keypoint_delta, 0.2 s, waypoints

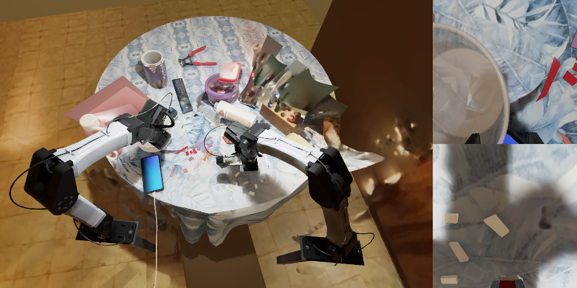R 119 874 371, 0 100 0, -7 0 100, 12. L -203 804 467, 12 91 41, 80 16 -58, 37. Camera 924, 1 88 48, 100 -1 0

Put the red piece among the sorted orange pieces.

R468496510475499510479499486 L500500500497500503504501498
